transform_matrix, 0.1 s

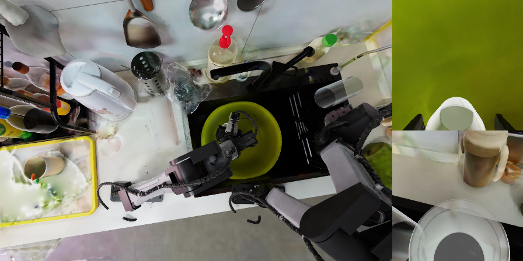R 279 -533 274, 36 -78 -51, -91 -42 1, 63. L 273 -138 31, 56 -2 -83, -18 -98 -10, 66. Camera 150 -4 873, 13 2 -99, 1 -100 -2
right matrix: 0.221 -0.906 0.361 0.279 -0.456 -0.423 -0.783 -0.533 0.862 0.009 -0.507 0.274; gripper: 0.063
left matrix: 0.809 -0.179 0.560 0.273 -0.202 -0.979 -0.022 -0.138 0.553 -0.095 -0.828 0.031; gripper: 0.066

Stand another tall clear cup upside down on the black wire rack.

right matrix: 0.221 -0.907 0.358 0.280 -0.466 -0.420 -0.778 -0.530 0.857 0.005 -0.516 0.266; gripper: 0.023
left matrix: 0.804 -0.174 0.568 0.275 -0.195 -0.980 -0.024 -0.140 0.561 -0.092 -0.822 0.033
